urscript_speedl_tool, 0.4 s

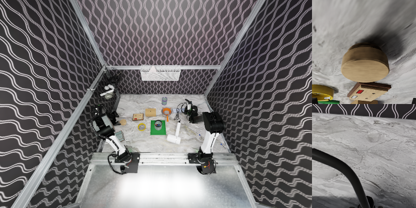R 338 837 614, -5 44 90, 100 -2 6, 23. L -373 803 442, 38 91 17, -41 0 91, 92. Camera 887, -1 78 63, 100 1 0

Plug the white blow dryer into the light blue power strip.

speedl(in_tool([0.003, 0.014, 0.002, 0.00, 0.08, 0.01]), a=5) # right
rq_move(222) # right
speedl(in_tool([0.000, 0.000, 0.000, 0.00, 0.00, 0.00]), a=5) # left
rq_move(1) # left
